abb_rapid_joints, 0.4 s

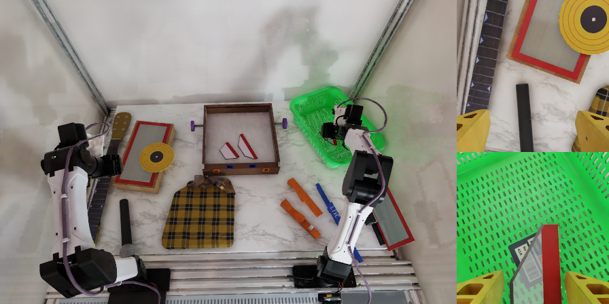R joints -15 128 97 -21 -9 -9, 559 -438 66, 63 -3 -78, -6 -100 -1, 45. L joints 19 79 86 -72 2 7, 295 389 251, 40 8 -91, 18 -98 -1, 60. Camera -104 1 986, 52 0 -85, -2 -100 -1
T_ROB_R: MoveAbsJ [-14.7,128.2,97.2,-20.6,-8.6,-9.4], vmax, fine, tool0;
T_ROB_R: g_MoveTo 45.1;
T_ROB_L: MoveAbsJ [18.7,79.4,85.6,-72.2,2.3,7.0], vmax, fine, tool0;
T_ROB_L: g_MoveTo 59.8;

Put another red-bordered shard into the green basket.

T_ROB_R: MoveAbsJ [-14.6,128.6,97.6,-21.3,-8.5,-9.4], vmax, fine, tool0;
T_ROB_R: g_MoveTo 60.9;
T_ROB_L: g_MoveTo 60.3;
